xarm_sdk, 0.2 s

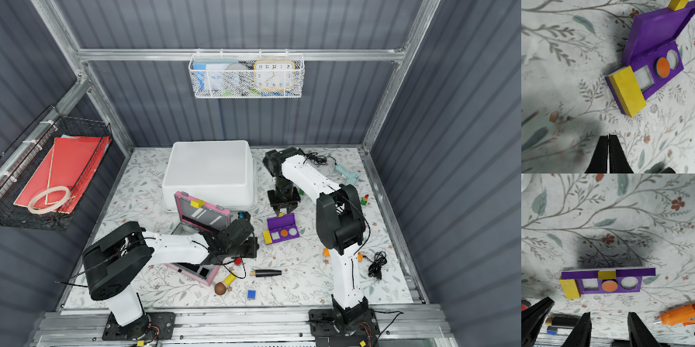R 327 -141 100, -13 -2 -99, 16 -99 -1, 32. L 230 -43 27, 35 -51 -79, -24 -86 45, 0. Camera -133 -60 867, 64 0 -77, -2 -100 -1
right.set_servo_cartesian([327.2, -141.2, 100.3, -179.7, 7.6, 9.4])
right.set_gripper_position(302)
left.set_servo_cartesian([230.5, -42.6, 26.5, 150.5, -24.8, -2.3])
left.set_gripper_position(0)

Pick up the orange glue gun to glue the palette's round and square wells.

right.set_servo_cartesian([328.9, -141.2, 103.4, -179.9, 6.6, 9.3])
right.set_gripper_position(304)
left.set_servo_cartesian([240.9, -52.1, 60.9, 145.1, -29.1, 1.3])
